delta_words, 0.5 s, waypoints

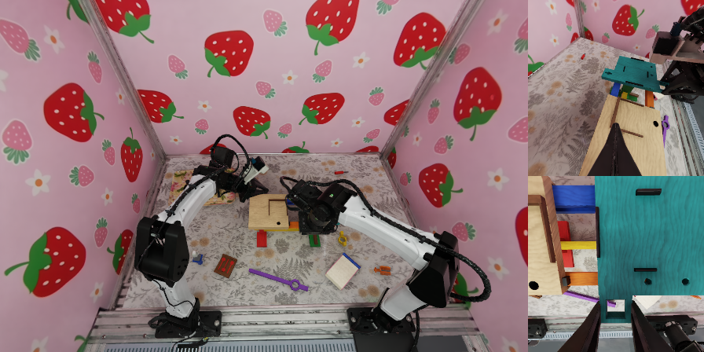R 156 708 352, 1 97 23, 100 -1 0, 38. L 2 664 473, 86 50 10, 23 -20 -95, 0. Camera 893, 0 78 63, 100 0 0

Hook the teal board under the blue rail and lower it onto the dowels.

R left 4 down 3 near 8 tipleft 1 close 38 L right 0
